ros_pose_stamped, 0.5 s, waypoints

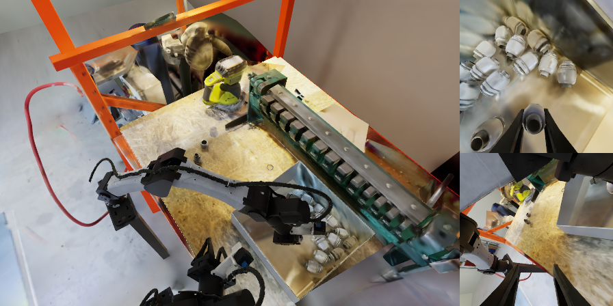R 198 -137 187, 51 77 -38, 42 -61 -67, 46. L 441 -218 68, 41 -44 -80, -72 -70 1, 27. Camera 137 -301 875, 30 47 -83, 85 -52 1
right_pose: {position: {x: 0.1982, y: -0.1371, z: 0.1866}, orientation: {x: -0.828, y: -0.072, z: -0.347, w: 0.435}}
right_gripper: {position: 0.0459}
left_pose: {position: {x: 0.4407, y: -0.2179, z: 0.0676}, orientation: {x: 0.875, y: -0.366, z: 0.289, w: 0.129}}
left_gripper: {position: 0.0271}

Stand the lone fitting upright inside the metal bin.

right_pose: {position: {x: 0.1977, y: -0.1373, z: 0.1855}, orientation: {x: -0.829, y: -0.068, z: -0.343, w: 0.437}}
right_gripper: {position: 0.0465}
left_pose: {position: {x: 0.4431, y: -0.2217, z: 0.0396}, orientation: {x: 0.874, y: -0.368, z: 0.292, w: 0.123}}
left_gripper: {position: 0.0000}
